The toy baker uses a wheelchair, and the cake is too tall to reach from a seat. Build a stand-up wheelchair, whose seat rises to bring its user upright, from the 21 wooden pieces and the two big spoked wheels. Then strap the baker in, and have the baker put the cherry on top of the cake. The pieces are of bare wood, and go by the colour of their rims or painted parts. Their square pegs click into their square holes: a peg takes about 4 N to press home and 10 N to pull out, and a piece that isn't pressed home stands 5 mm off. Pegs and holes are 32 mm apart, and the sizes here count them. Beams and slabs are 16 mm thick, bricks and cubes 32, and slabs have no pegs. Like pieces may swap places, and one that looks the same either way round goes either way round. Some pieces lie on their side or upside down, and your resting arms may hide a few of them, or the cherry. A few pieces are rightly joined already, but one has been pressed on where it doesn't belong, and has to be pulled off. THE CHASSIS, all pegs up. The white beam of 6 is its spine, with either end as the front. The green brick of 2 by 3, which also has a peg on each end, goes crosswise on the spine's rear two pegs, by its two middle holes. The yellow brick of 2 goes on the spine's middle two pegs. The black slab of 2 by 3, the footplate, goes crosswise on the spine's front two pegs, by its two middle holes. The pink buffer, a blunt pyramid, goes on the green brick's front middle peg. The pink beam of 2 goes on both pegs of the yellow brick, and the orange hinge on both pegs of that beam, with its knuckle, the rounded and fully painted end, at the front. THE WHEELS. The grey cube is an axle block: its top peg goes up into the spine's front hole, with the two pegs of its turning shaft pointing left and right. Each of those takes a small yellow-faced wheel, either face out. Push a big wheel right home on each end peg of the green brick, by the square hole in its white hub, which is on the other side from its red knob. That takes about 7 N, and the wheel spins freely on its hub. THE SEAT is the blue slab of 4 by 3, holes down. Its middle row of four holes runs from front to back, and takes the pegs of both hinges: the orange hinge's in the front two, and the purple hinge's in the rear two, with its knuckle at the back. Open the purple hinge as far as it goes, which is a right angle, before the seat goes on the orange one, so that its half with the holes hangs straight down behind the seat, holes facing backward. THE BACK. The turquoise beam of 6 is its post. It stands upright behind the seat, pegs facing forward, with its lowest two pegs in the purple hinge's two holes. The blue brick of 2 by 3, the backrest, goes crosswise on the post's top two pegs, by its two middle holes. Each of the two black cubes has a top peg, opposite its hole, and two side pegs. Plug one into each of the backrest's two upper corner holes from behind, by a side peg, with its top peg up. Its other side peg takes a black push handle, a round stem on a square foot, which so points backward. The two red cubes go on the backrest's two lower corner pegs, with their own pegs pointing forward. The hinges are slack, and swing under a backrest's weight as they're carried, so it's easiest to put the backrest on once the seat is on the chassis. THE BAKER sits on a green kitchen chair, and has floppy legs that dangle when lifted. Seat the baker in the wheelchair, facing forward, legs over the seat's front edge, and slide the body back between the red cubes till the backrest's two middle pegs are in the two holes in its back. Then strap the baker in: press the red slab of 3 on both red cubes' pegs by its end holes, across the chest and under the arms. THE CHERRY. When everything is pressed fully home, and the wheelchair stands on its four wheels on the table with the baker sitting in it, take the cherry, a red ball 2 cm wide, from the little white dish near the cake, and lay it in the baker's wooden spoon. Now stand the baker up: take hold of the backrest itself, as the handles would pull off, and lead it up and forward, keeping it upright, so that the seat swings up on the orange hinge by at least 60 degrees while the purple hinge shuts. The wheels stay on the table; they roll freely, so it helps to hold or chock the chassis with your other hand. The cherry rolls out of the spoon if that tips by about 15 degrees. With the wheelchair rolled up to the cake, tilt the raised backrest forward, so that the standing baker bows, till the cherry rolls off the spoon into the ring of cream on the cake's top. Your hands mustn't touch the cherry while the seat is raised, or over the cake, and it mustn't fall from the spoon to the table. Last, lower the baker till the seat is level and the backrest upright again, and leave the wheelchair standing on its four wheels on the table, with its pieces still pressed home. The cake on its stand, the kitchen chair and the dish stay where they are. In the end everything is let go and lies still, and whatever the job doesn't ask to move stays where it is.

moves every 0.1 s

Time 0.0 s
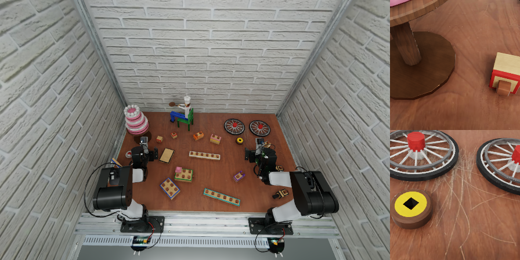C551 R595699379500542591600492504093 L435702380491546589600508506093

L508499504497503502500
L515498509495506503500
L527494515491510506500
L537488519489514508500
L542487514486516510500
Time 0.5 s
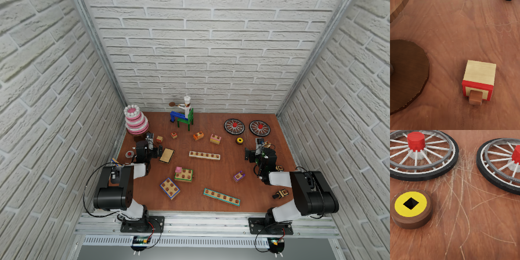C551 R595699379500542591600492504093 L444700385498552585599513494093

L542488506485516512500
L528494498487512509500
L527493493487512510500
L529491491486513511500
L527488494489511509500
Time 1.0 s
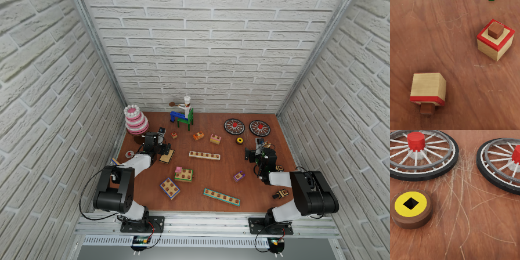C551 R595699379500542591600492504093 L457696386506565576594522475093

L531481491490513509500
L530480485488514511500
L535475478487518513500
L537470474487519513500
L532473468487519514500
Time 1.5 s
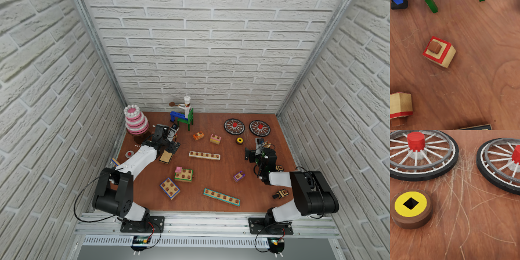C551 R595699379500542591600492504093 L472686382512574566583528453093

L527477464486518515500
L516487469488513512500
L514498471487513512500
L515507472486514513500
L520511472485517514495
